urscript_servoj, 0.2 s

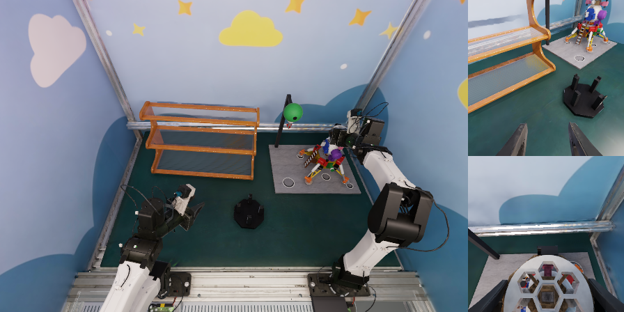R joints -14 100 81 -10 -13 -4, 518 -389 251, 88 2 -47, -1 -100 -5, 78. L joints -10 28 22 -16 27 10, 221 187 199, 73 -59 -34, -63 -78 0, 44. Camera -138 74 882, 64 -2 -77, 0 -100 2
servoj([-0.2373, 1.7391, 1.4170, -0.1691, -0.2290, -0.0673]) # right
rq_move(41) # right
servoj([-0.1797, 0.4831, 0.3793, -0.2874, 0.4652, 0.1820]) # left
rq_move(134) # left

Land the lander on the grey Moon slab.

servoj([-0.2360, 1.7434, 1.3720, -0.1172, -0.2256, -0.0545]) # right
rq_move(86) # right
